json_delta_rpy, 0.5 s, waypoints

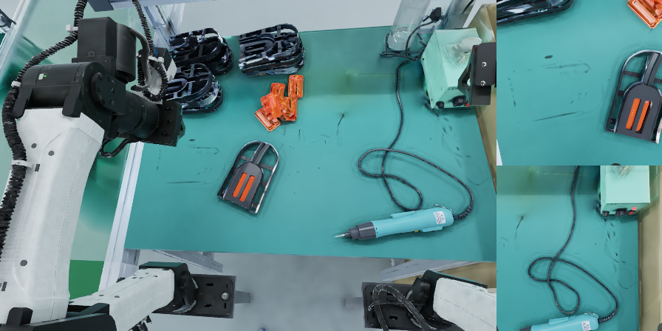R 278 -269 318, 48 2 -87, 1 -100 -2, 94. L 271 223 225, 35 -5 -94, -15 -99 0, 40. Camera 0 0 702, 38 15 -91, 5 -99 -14

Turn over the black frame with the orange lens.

{"left": {"position": {"x": 7.0, "y": -53.3, "z": -58.7}, "rotation": {"roll": 0.0, "pitch": -1.2, "yaw": -5.8}, "grip": 0.42}}
